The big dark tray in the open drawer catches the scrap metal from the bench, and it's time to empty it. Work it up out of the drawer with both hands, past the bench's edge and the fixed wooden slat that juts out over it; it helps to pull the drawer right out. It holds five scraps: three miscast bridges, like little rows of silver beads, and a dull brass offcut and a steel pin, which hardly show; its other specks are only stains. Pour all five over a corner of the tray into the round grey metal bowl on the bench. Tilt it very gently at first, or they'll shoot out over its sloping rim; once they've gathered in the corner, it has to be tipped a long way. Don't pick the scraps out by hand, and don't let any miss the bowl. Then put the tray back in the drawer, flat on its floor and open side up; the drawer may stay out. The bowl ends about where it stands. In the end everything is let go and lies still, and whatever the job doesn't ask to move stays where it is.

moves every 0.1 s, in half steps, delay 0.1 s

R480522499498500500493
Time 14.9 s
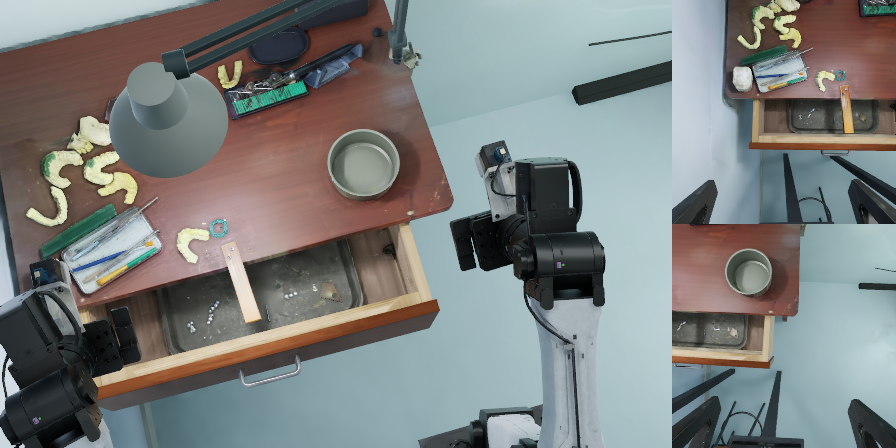C572 R551761334486589544597502526094 L423768298487587548596499527095

R460544496496502501493
R457544498
R456538502501506502489
R455534507507508504489
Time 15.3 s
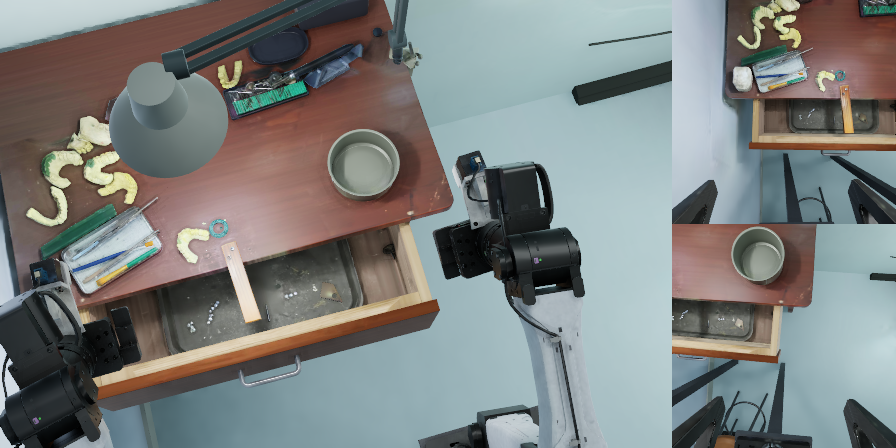C572 R545769333486592538596503528086 L423768298487587548596499527095

R445544505505508503494
R459530508507508504500
R458532512507510504490
R456536512507510504490
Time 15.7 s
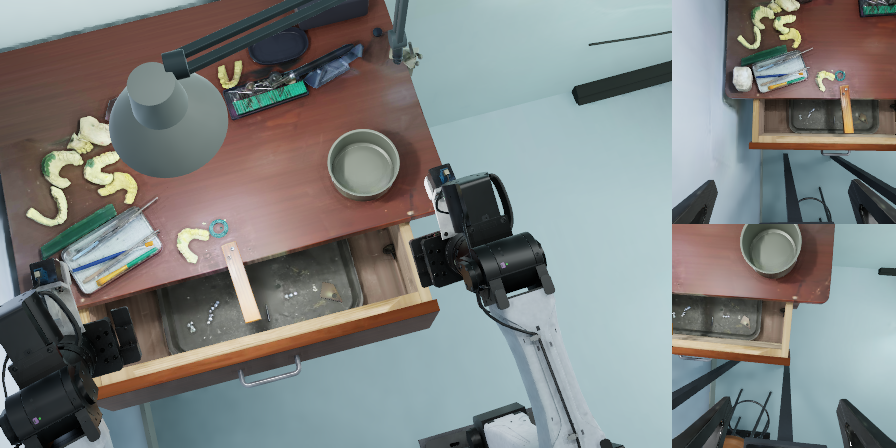C572 R537777332486592535596504528076 L423768298487587548596499527095

R445550507505508505494
R459534508505510505500
R460536513507510506489
R455542516505510505489
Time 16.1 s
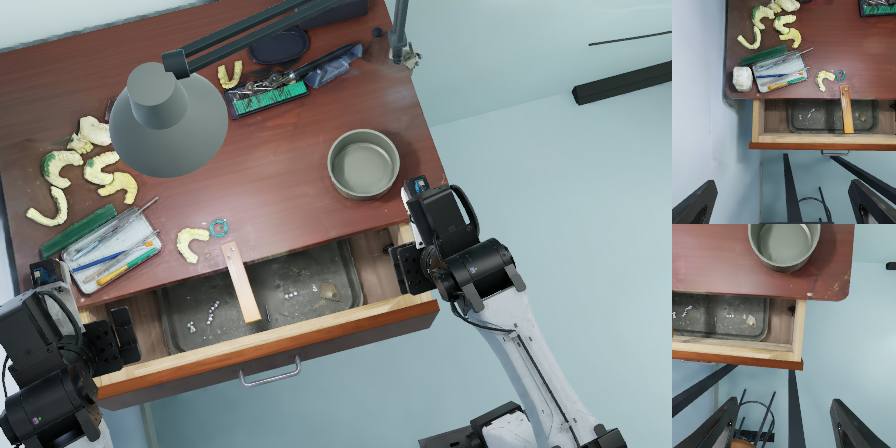C572 R530786330486593534596505527066 L423768298487587548596499527095

R446560511501508504494
R458548512501508502500
R459548515503510503490
R459552515505510505490
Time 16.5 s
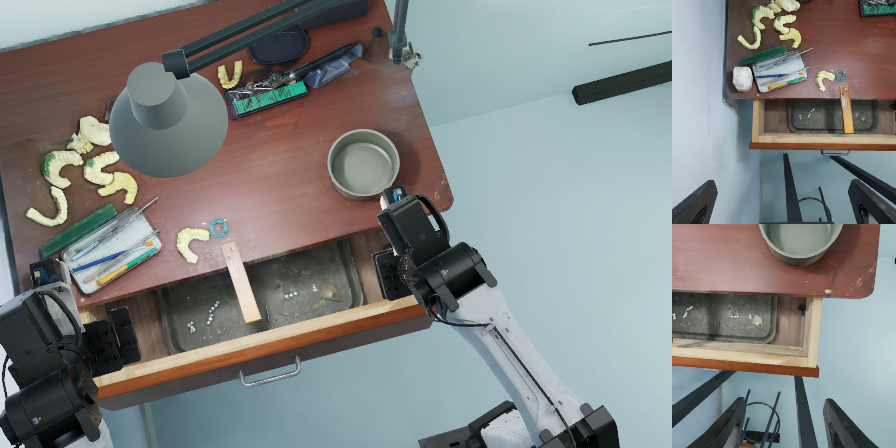C572 R523795330486594532596505526056 L423768298487587548596499527095

R452566511503508505494
R462554511501506502500
R464552514503506505494
R463556516505508505494
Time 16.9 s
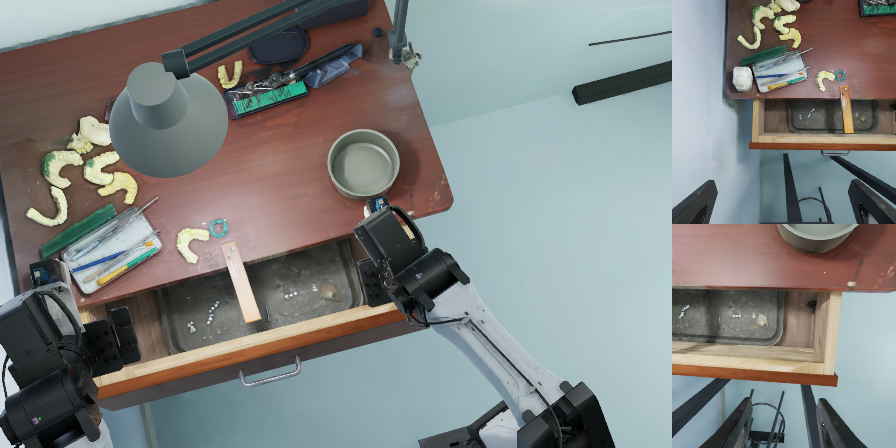C572 R517805329486594530597506525047 L423768298487587548596499527095

R458572510501506504500
R465558510501506502500
R468558515503506505500
R469560515504506507500
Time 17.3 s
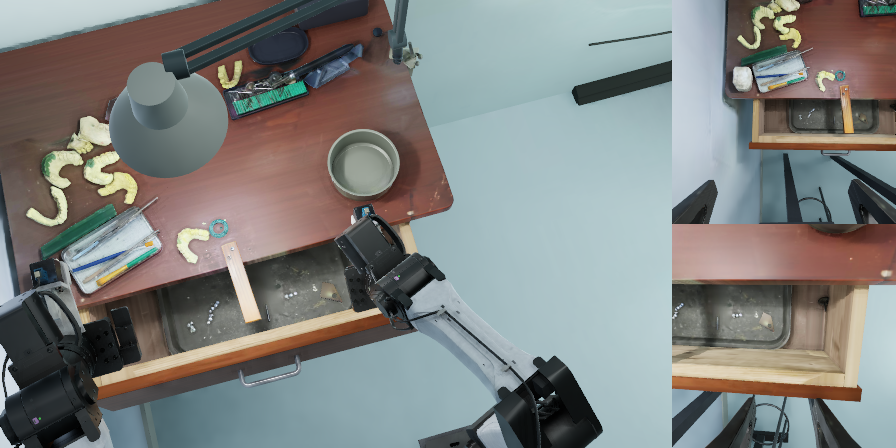C572 R513816329487595528597507523043 L423768298487587548596499527095

R468574513503506505500
R473560510501504504500
R473560510503504505500
R474562512507504506500
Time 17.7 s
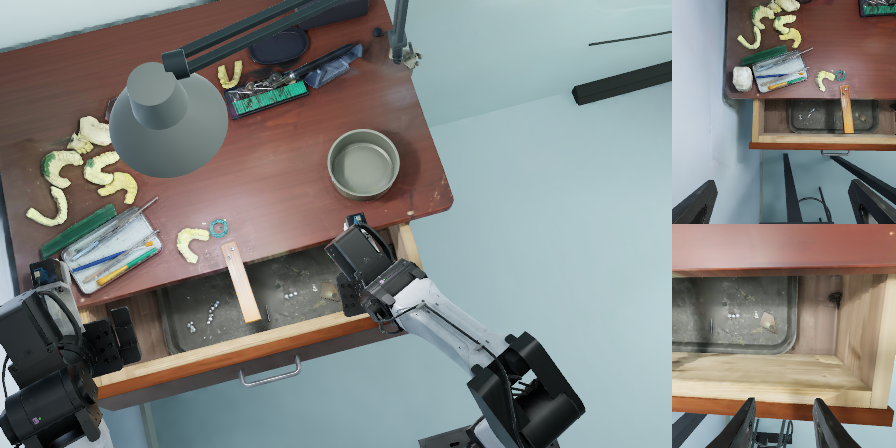C572 R510827329487596526597507522043 L423768298487587548596499527095

R477570511505502505500
R482564508
R482550514507502506500
R482538514507502506500
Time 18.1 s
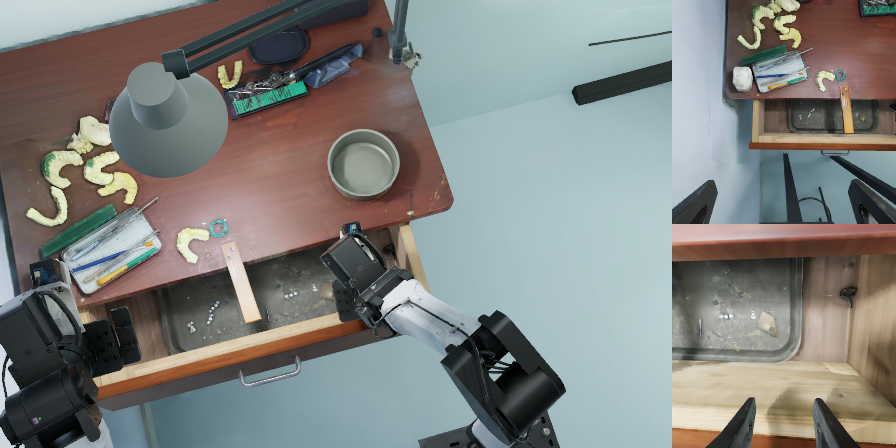C572 R509838329487596526597507521043 L423768298487587548596499527095

R485534513507502504500
R487530509505502503500
R490524506
R493522504
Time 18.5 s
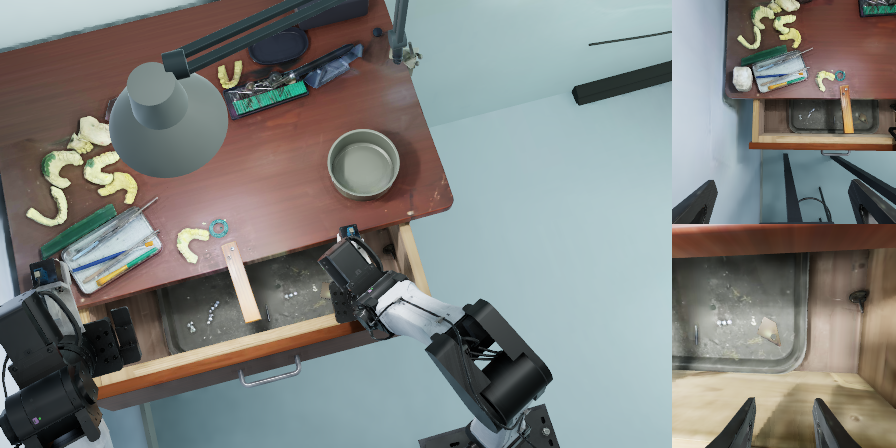C572 R507844329486595527597509521043 L423768298487587548596499527095

R495520505
R495522503
R498522501
R498518501
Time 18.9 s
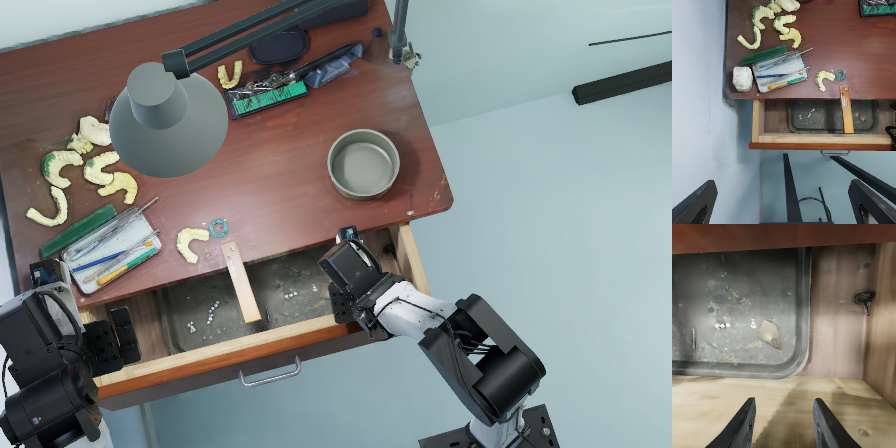C572 R507846330485595528597510521043 L423768298487587548596499527095

R498514500
R501512496
R501510494
R503510495
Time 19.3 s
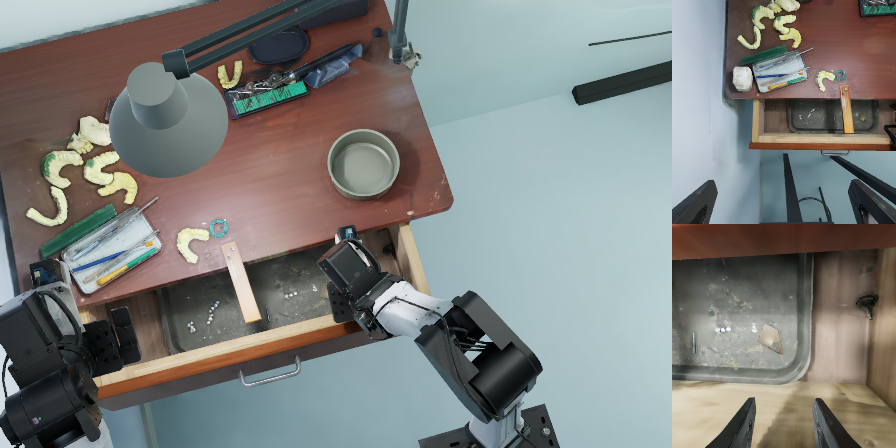C572 R506847331484594529597510521043 L423768298487587548596499527095

R503510495
R503510495
R504508493
R506506491
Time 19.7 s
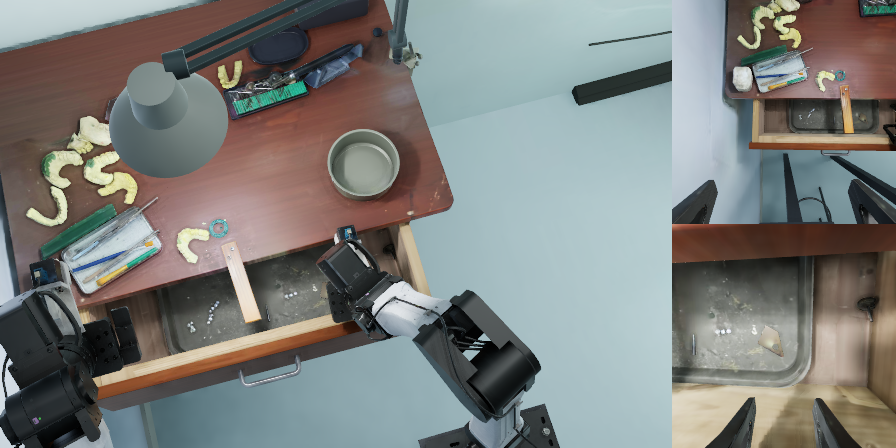C572 R506848331484594530597510521043 L423768298487587548596499527095

R506506491
R506506491
R506506491
R504506491
R504506491
R506506491
R504504491
R506504491
R504504493
R503504495
R503504495
R503504495
R505504489 L504524499499500498493
R507504481 L509546498497500495493
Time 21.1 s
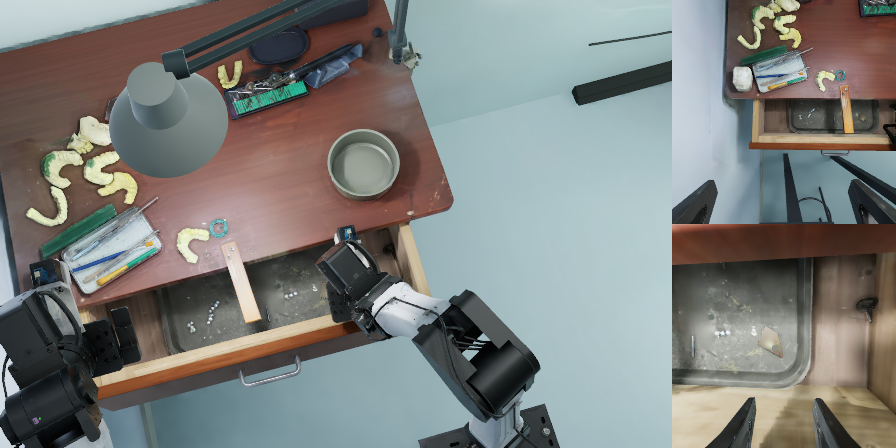C572 R506848331484594531597510520043 L423768298487587548596499527093

R509504471 L515572498496502493484
R512502460 L516578500496502491487
R514504452492500498500 L516566504500502492493
R517504440490500498500 L517564508502502492488
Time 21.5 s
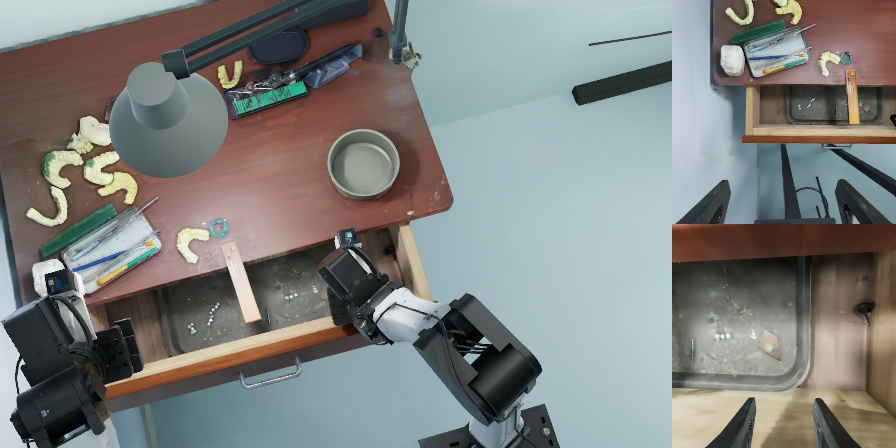C572 R506848330484593534597509521043 L425780295491590542596497527076

R519504431488500497500 L518568511504500491488
R519504433490500500500 L518564509504500491493
R521504425490502500500 L518566511504500491488
R522504421490502500500 L516568512504502491488
